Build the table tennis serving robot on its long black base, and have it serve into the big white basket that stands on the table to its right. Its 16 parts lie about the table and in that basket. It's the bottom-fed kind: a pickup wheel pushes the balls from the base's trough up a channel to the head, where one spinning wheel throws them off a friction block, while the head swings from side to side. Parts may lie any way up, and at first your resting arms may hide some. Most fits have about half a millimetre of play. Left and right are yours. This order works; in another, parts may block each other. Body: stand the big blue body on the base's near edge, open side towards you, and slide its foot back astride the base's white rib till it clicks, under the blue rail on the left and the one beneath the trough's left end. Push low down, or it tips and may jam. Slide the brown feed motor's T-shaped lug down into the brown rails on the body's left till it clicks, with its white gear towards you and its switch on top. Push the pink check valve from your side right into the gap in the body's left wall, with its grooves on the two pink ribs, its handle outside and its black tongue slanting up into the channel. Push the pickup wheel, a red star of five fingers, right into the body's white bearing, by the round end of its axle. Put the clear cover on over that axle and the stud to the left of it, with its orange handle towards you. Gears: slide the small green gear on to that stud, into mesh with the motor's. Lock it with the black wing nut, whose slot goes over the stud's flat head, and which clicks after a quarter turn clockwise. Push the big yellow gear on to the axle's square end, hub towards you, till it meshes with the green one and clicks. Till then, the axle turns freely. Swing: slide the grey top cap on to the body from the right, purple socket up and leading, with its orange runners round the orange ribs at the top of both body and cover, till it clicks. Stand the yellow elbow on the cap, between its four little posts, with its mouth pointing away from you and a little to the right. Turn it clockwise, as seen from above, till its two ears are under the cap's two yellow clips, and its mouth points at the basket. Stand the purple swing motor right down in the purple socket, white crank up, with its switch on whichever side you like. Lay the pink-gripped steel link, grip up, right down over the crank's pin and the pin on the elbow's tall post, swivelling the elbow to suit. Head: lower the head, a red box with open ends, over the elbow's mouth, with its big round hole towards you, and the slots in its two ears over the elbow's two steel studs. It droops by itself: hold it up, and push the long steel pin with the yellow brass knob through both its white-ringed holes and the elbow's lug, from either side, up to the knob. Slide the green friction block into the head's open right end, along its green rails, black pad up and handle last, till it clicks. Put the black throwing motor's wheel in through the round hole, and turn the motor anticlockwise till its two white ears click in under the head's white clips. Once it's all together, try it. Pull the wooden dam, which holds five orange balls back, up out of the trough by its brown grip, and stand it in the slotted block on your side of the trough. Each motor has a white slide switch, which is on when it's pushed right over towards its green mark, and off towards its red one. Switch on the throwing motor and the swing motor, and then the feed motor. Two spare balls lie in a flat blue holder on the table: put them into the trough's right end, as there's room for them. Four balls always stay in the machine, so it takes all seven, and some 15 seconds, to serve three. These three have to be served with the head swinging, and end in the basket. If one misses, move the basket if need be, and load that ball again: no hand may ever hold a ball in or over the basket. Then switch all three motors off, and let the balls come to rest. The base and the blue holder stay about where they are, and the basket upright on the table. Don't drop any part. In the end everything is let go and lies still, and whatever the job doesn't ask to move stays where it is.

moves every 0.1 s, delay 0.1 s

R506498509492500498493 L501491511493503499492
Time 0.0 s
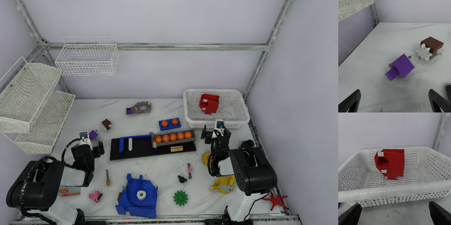C550 R558693391508510599600500492094 L397708374466539585594512532094

R513495518485499496493 L502483523486506499492
R518485519480499495489 L503466524482508498488
R519478514478497495493 L502458515479509497492
R510492503479496496500 L502480498479507498495
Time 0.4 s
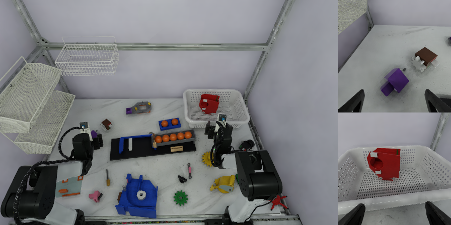C550 R564687398511522597599495490080 L398696383472547584596512526080

R510498490474495497493 L504485480474508497491
R512498480471495498493 L505482469471509496492
R514481467470495499489 L505463459473509495488
R515466456471495500493 L507449453478509494491
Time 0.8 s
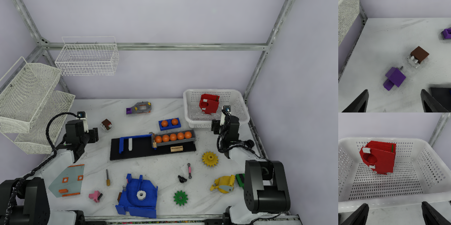C550 R570683396510543590599490494070 L398687380480565574598512517069

R509468442471494502489 L510458441478508494488
R504477431469494504493 L511469434477508494493
R498489430471495505492 L511479436478507494500
R494494434475495505500 L510482440481506495500
